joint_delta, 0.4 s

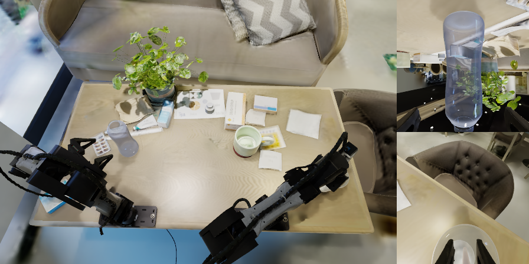R joints -56 40 23 -12 5 -9, 144 -470 150, 41 -77 -49, -81 -55 18, 26. L joints 67 86 51 -83 58 -59, 195 320 143, 68 -56 -47, 63 78 -1, 92. Camera -148 -42 905, 48 3 -88, 3 -100 -2

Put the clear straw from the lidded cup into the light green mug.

R492506500501491489491 L500500500500500500501
